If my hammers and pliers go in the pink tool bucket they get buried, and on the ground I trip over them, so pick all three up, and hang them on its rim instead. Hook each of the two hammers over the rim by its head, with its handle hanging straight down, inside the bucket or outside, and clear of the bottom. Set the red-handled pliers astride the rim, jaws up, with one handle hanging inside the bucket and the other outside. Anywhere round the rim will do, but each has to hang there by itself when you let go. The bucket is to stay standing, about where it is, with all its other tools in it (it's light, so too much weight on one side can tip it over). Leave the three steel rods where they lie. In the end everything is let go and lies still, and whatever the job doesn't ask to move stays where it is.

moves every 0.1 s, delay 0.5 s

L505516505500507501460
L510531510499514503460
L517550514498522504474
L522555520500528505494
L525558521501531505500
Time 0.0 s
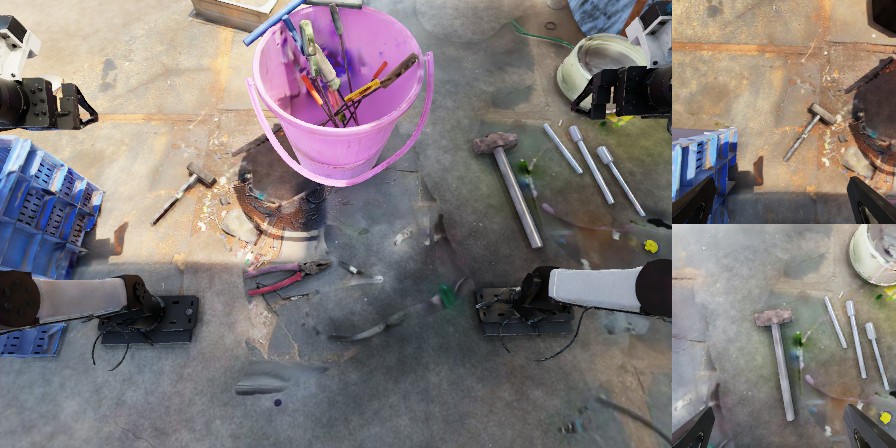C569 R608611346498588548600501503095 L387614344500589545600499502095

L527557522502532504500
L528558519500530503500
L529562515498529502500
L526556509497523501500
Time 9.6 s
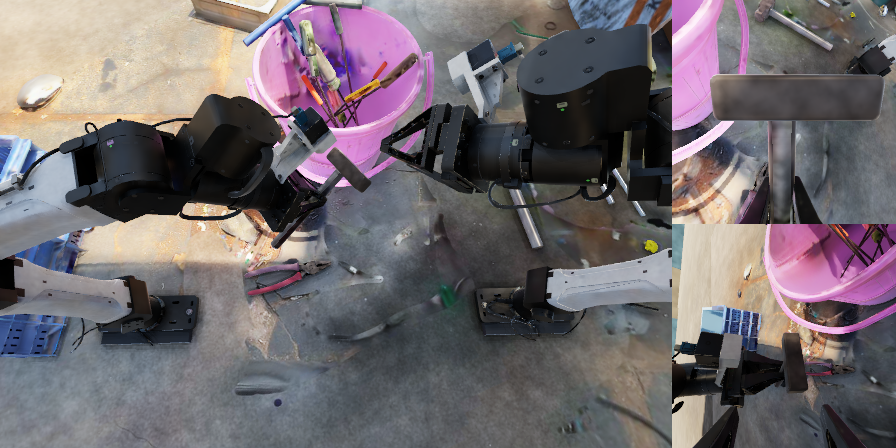C569 R516588309427558537565575512060 L493613307567571522553475419016

R499491501501501503500 L506483504503500492490
R499491501501501503500 L506483503503500492490
R499492501501501503500 L506483503503500492490
R499495501 L506483503503500492490
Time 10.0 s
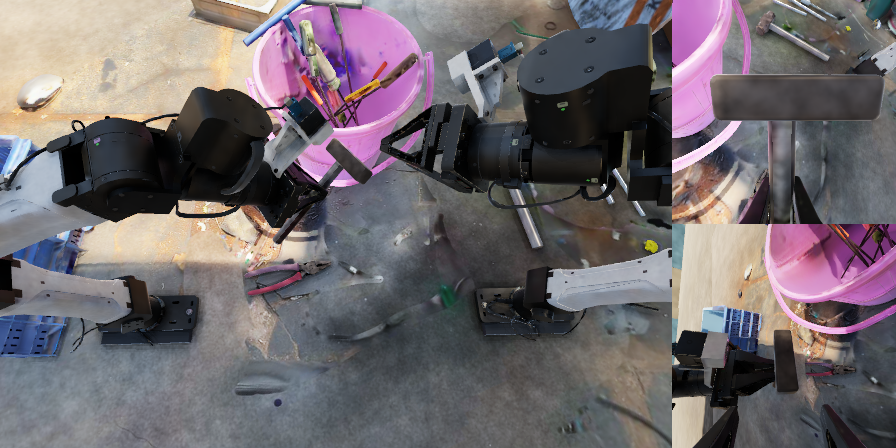C569 R516588309427557537565575512060 L493611308569569524553475419016

R499496501 L506483503503500492490
R499496501 L506483503503500492490
R499496501 L506484502503500493490
R499496501 L505487502503500494490
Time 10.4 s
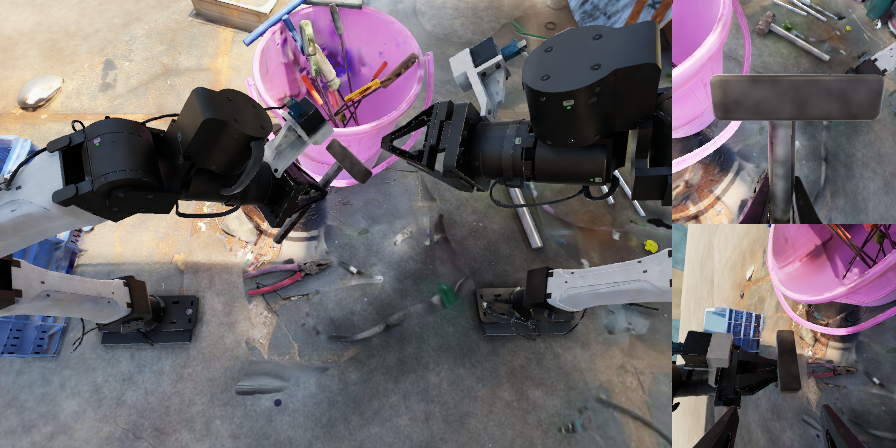C569 R516587309427557538565575512060 L493611308569569524553475419016

R499496501 L503492501502500496490
R499496501 L503496501
R499497500 L502498501
L502499501
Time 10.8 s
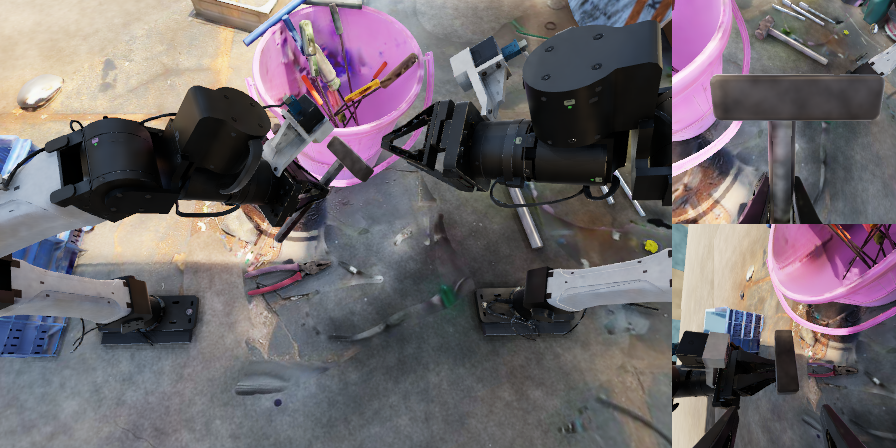C569 R516587309427557538565575512060 L494609308570567525552475419016

hold
hold
hold
hold
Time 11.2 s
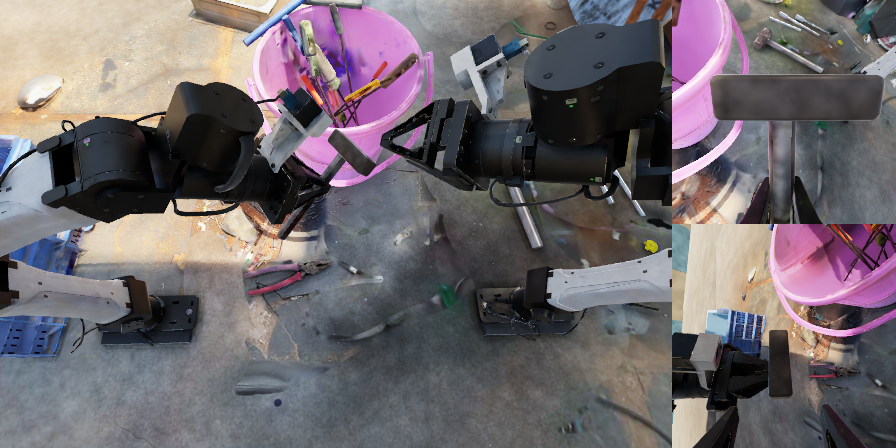C569 R516586309426556539564576512060 L495606308573563526552474418016

hold
hold
L499502500
L499502500
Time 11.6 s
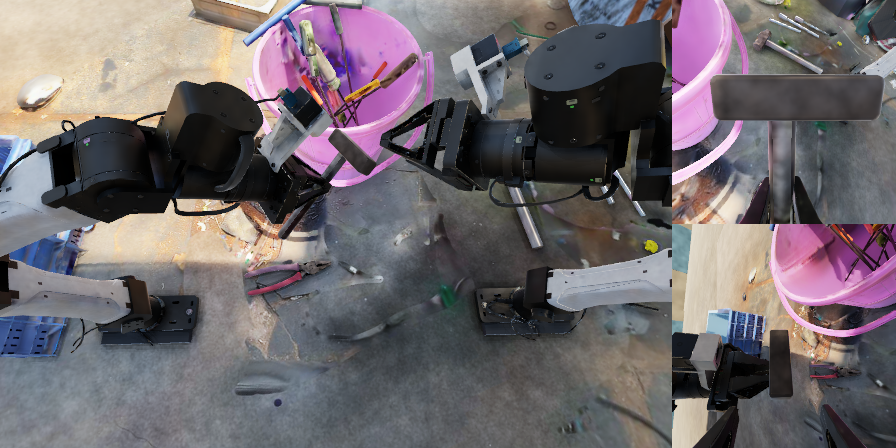C569 R516586309426555539564576512060 L495606309573563526551474418016

R487503505502498502500 L499502500
R474507509503497503500 L499502500
R465516514502497503500 L499502500
R460525516501497500500 L499502500
R465526515501497499500 L499502500
R472522512501497499500 L499502500
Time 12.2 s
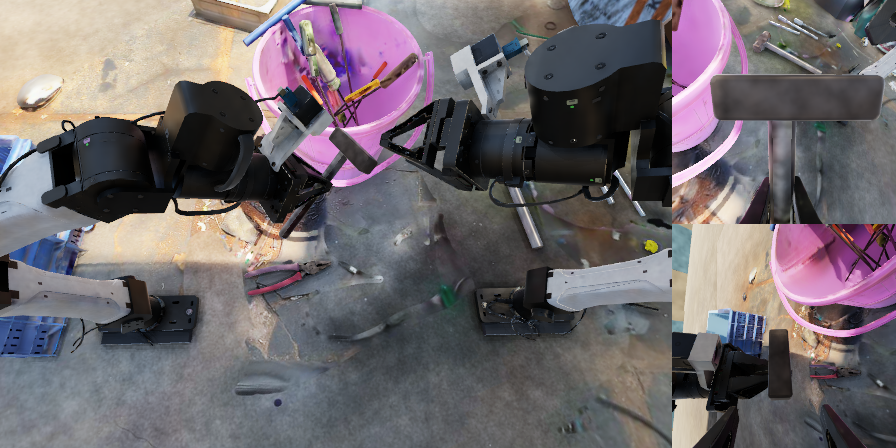C569 R516586309426555539563577512060 L495606309574562526551474418016

R481517509501498499500 L499502500
R487514507500498498500 L499502500
R491512505500498498500
R494512503500498497500
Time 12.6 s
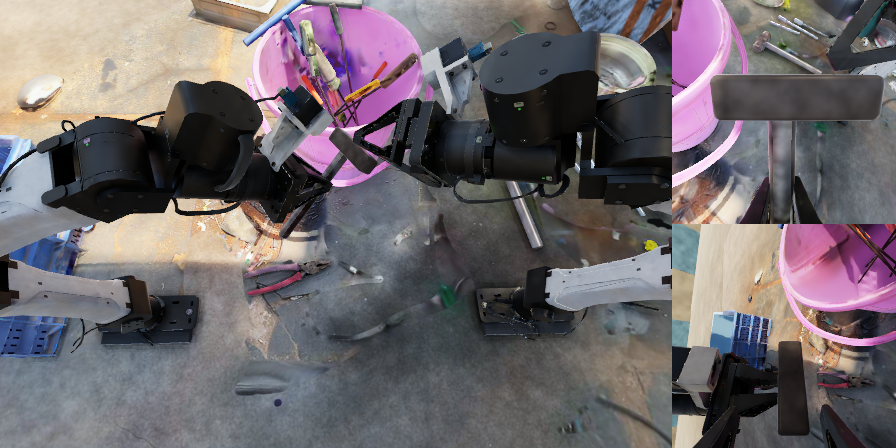C569 R505591313424553539561578514060 L495606309574562526551474418016

R496510502500498497460
R497510501500498497460
R496508501500498498460
R495506500500497500476 L503505500
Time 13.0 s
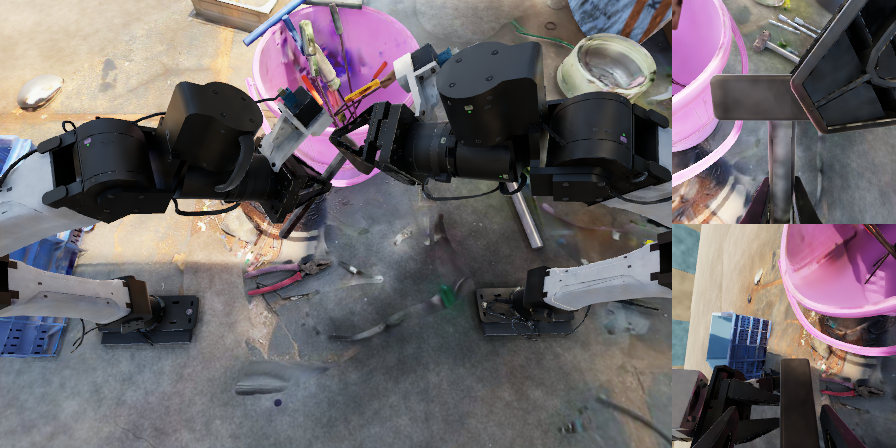C569 R501593315424552539561578514060 L495606309574563526551474418016

R495506500500497500476 L503505499
R495506500499497500476 L503505499
R495506500 L503505500
R495506500 L503505499
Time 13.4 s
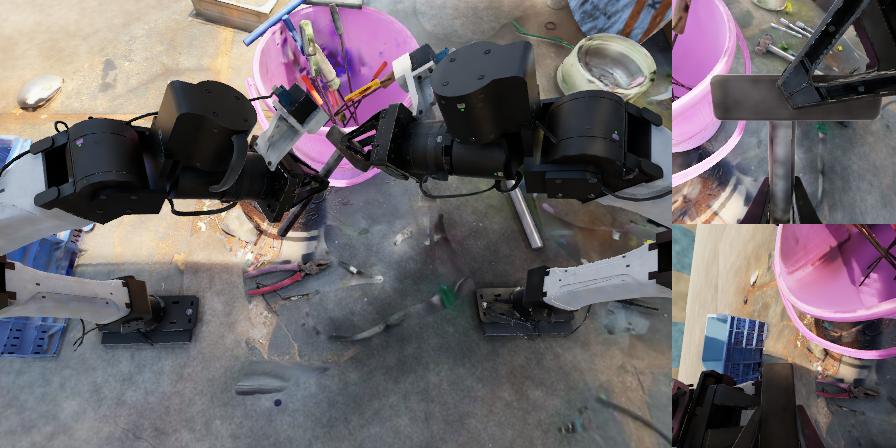C569 R502595316426553540563577514024 L494605309574562528552474419016

R494506499 L503505500
R494506499 L503505500
R494506499 L503505499
R495506499 L503505500
R494506499 L503505500
R494506499 L503505500
R495506500 L503505500
R495506500 L503505500
R495506500 L503505500
R494506499 L503505500
R494506499 L503505500
R495505498 L503504499
R495505499 L503504499
R495505500 L502503499
R495505500 L502503499
R496492500502499504490 L496511499498500505530
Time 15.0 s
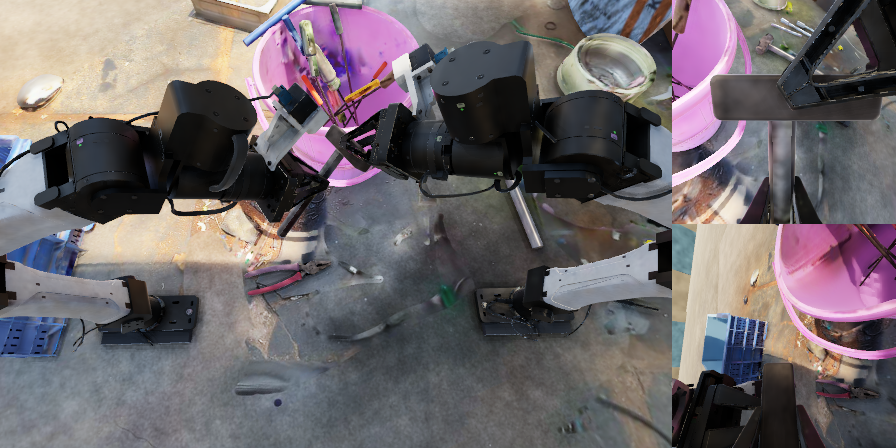C569 R502595317425553539562577514024 L494605309574562528552474419016

R497479500503499508490 L490520500496499509530
R498471500504499511490 L485526499495498512522
R499458500505499515490 L479534497493497517500
R505451507508498514490 L463529490493498520510
R512445513510497513490 L449522483492499522510
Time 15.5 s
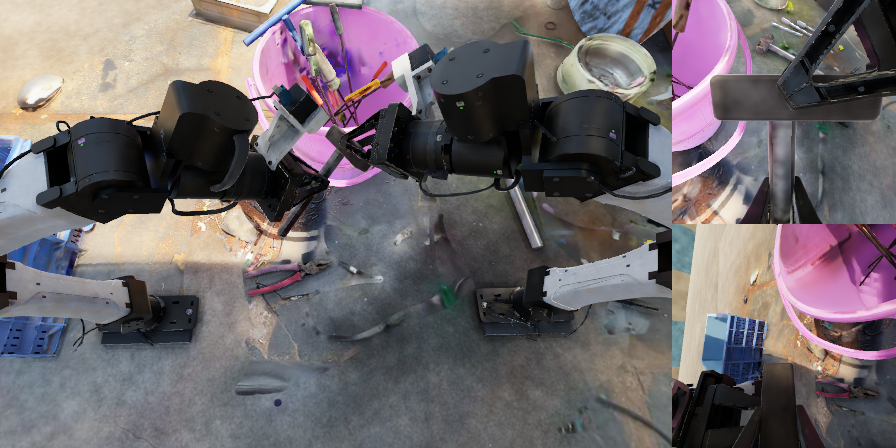C569 R502595317425554539562577514024 L494605309574562528552474419019

R522428527521498513490 L447522476493503526506
R530414539532500513490 L450522471495507528500
R533408541539502514490 L463538471496510531500
R532403538542502514490 L474556472495512534500
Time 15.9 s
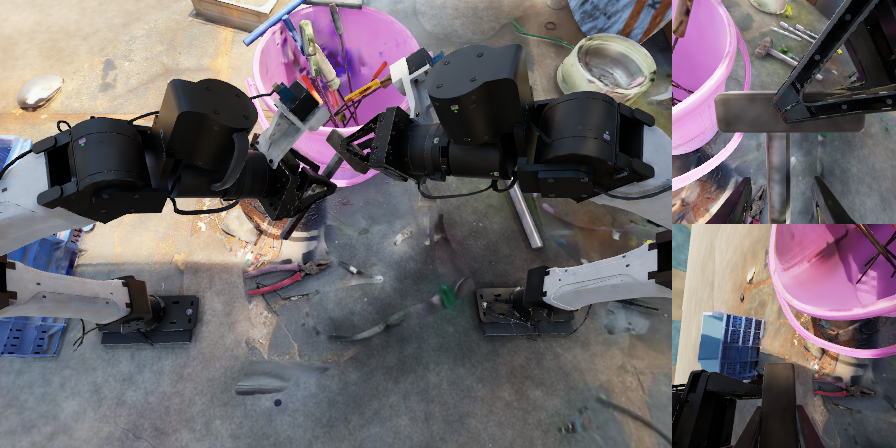C569 R502597316426555539564576514024 L494605309574562528552474419046

R529398535544503516490 L481568476494513536500
R527393536546504517490 L482571479494513537500
R525407534546504512490 L478568481494513536500
R524422531545504506490 L475565482493513536500
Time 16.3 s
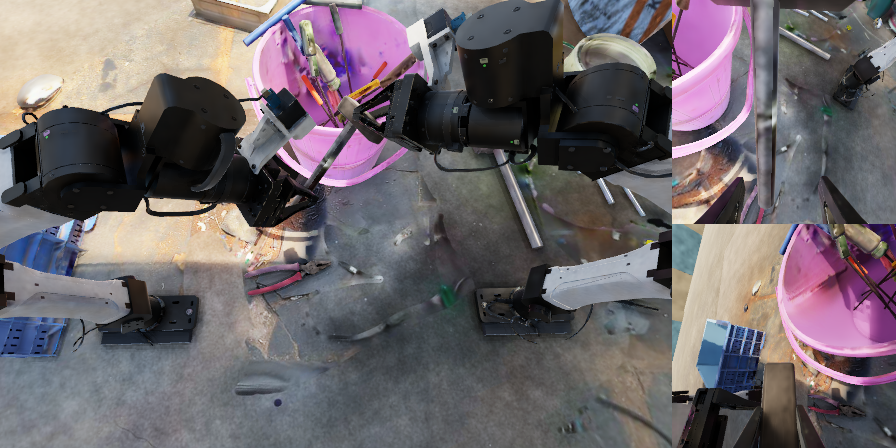C569 R507589327426550546564573524024 L487606305567570524553478418054

R518452523540501497490 L472565487493512536500
R512482517534499490490 L471565490492511536500
R508503511529497484490 L470563491493511536500
R505511508527496482490 L469561492493511535500
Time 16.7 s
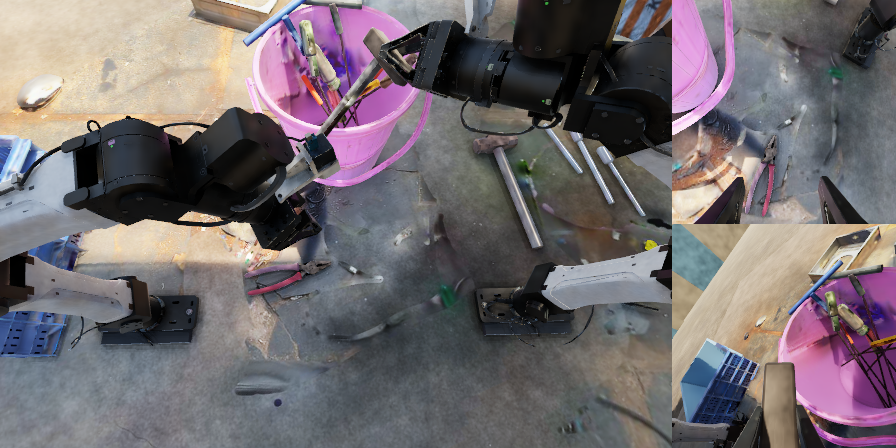C569 R515577341428533561565562543024 L489620300552584515546487412054

R505506504526495485490 L469559493493511534500
R506498501526494489490 L470557494494511534500
R507488499524495495490 L471554493494510531500
R506483499522496499490 L472551493495508528500
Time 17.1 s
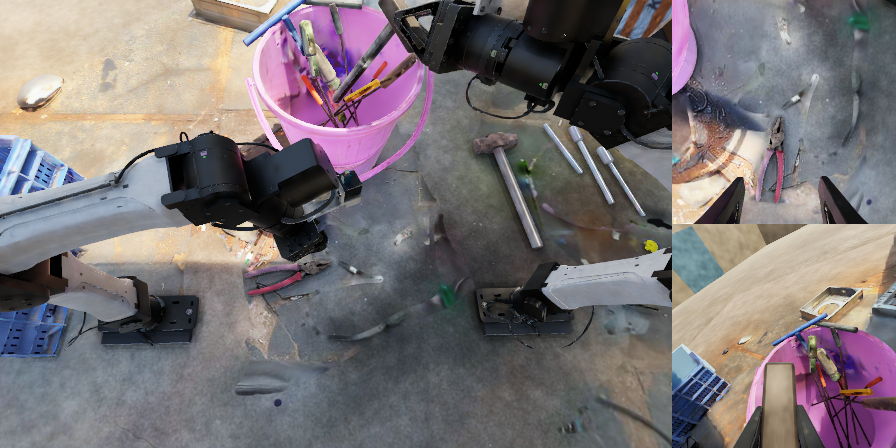C569 R519578351432526569573539557024 L490637299532594508539495408054

R504477500519497504490 L470540492496506523500
R502475501516498507490 L468533491496505520500
R501473501514499509490 L466522490497503518500
R502472501513499509490 L465516490497502518500
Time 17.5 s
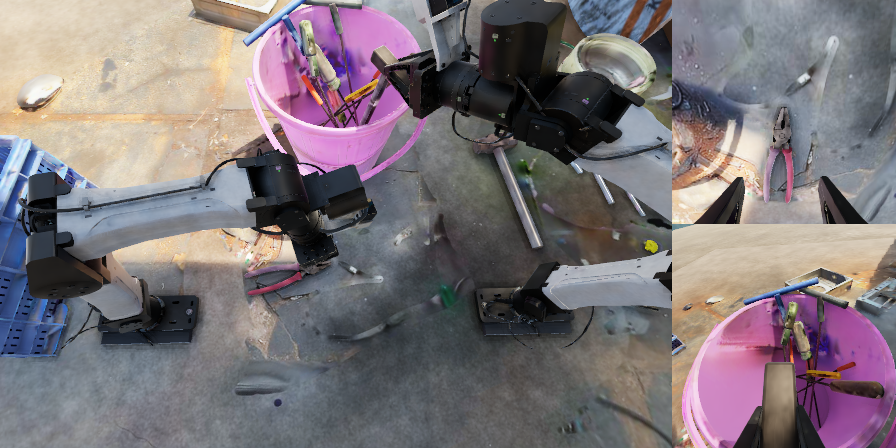C569 R519599353437540567576512564024 L491655300512599502531498405054

R502475501510499508490 L465511490497502518500
R503483500506499505490 L465510490497502518500
R503494499503500501490 L464510490497502518500
R505505499500500498490 L464510490497502518500
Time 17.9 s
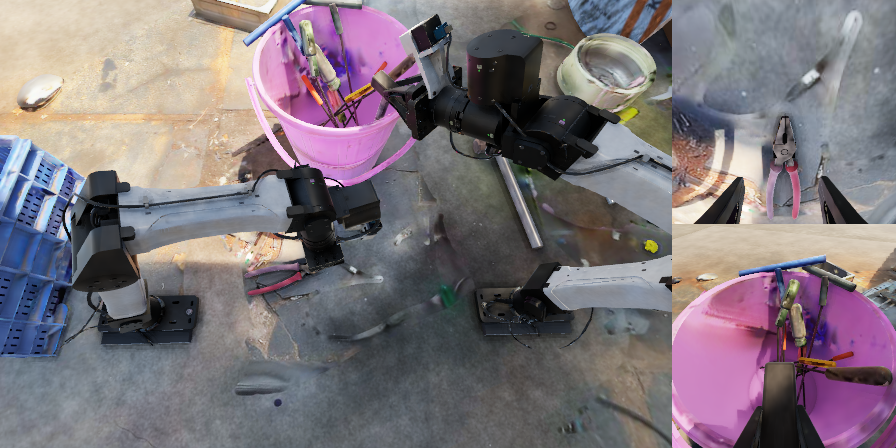C569 R520609352438543566573501568024 L492666300504600500526499404054

R506512498498500496490 L463510490497501518500
R507519497496500494490 L463510490497501519500
R507519496496499494490 L462510490497501519500
R507518496496499494490 L462509490497501519500
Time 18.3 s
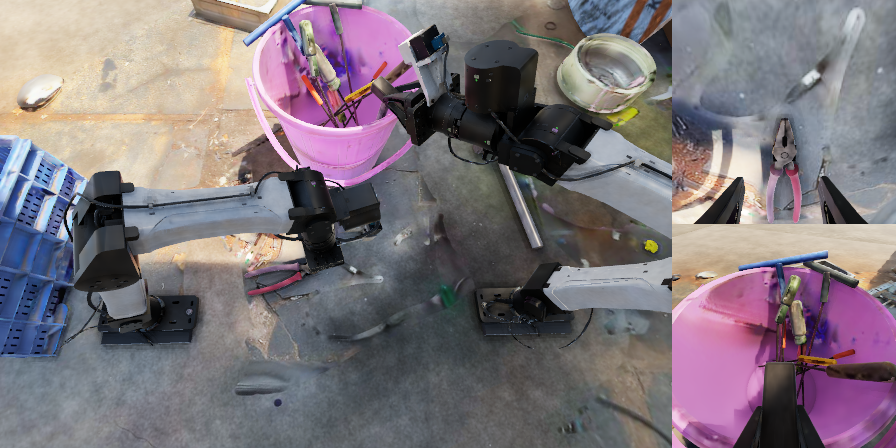C569 R521611352438542566573500568024 L492667300504600500526499403054

R507518496496500494490 L463509490497501518500
R507518497496500494490 L463509490496501518500
R507518497496500494490 L463509490496501519500
R507518496496500494490 L462509490496501519500
R507518497496500494490 L463509490496501519500
R507518497496500494490 L464508490497501518500
R507518496496500494490 L464508490497501518500
R507518496496500494490 L464508490497501518500
R507518497496500494490 L464508490497501518500
R507518497496500494490 L464508490497501518500
R507518496496500494490 L464507490496501517500
R507518497496500494490 L467506491496501516500
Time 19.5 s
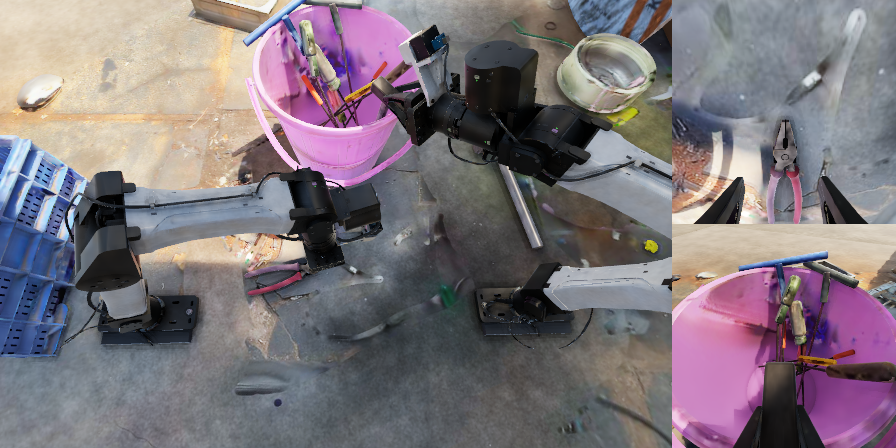C569 R521611352438542566573500569024 L493668300504600500526499403054

R507518497496500494490 L471502492497500513500
R507518496496500494490 L476500493497500511500
R507518496496500494490 L477500494497500510500
R507518497496500494490 L477499494497500510500
R507518497496500494490 L477499494497500510500
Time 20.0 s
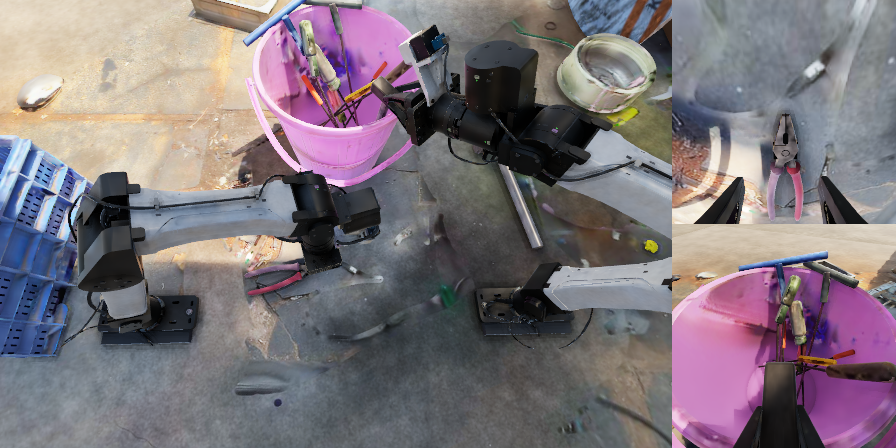C569 R521611352438542566573500569024 L490669299499600500525500403054

R507519497496500494490 L477499494497500510500
R507518497496500494490 L477499494497500510500
R507518496496500494490 L477499494497500510500
R507518496496500494490 L479499494497500509500
R507518497496500494490 L483499495498500508500
R507518497496500494490 L487499497498500506500
R507518496496499494490 L490499498499500504500
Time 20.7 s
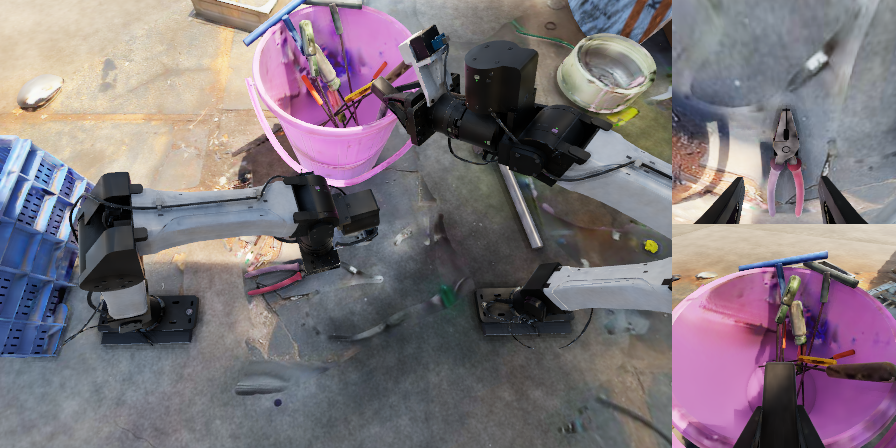C569 R521611352438542566573500569024 L489670299497600500525500403054

R507518497496500494490 L492499498499500504500
R507518496496500494490 L493499498499500503500
R507518496496500494490 L493499498499500503500
R507518497496500494490 L493499498499500503500
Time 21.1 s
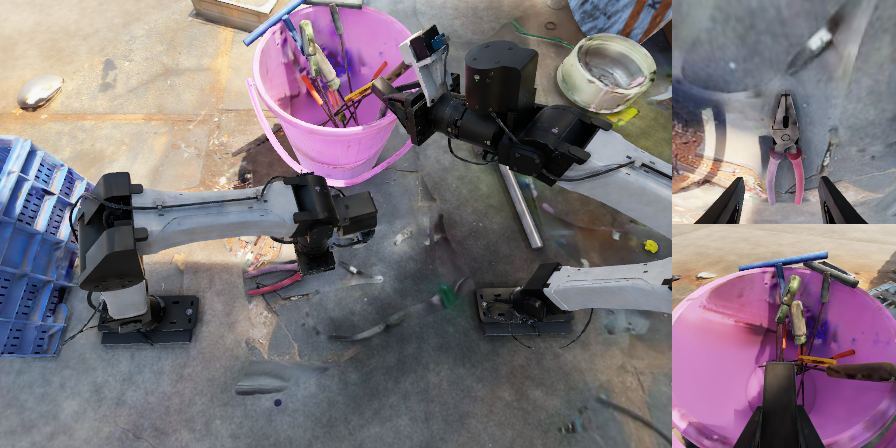C569 R521611352438542566573500569024 L486670298492600498525500403054

R503506498498500497525 L490509496496500513500
R500494500500500500525 L486519495494500523500
R500494500500500500521 L491529495493500526500
R501494501 L493532495494500524500
R516491491497501497507 L493524495496500517500
R531488480494501494507 L495516497498499511500
R552494479490503492500 L494508497499499507500
